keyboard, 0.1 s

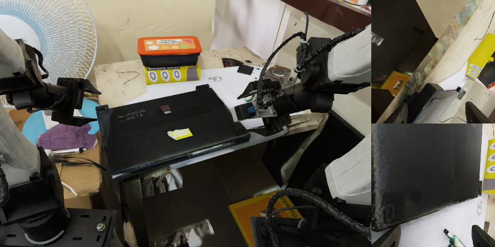R 162 388 476, -56 70 46, -29 -68 68, 78. L -223 401 508, 49 64 59, 13 -72 68, 64. Camera 439, 2 67 74, 100 -3 0

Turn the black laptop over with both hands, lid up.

R> s3 L> d1 w1 x1
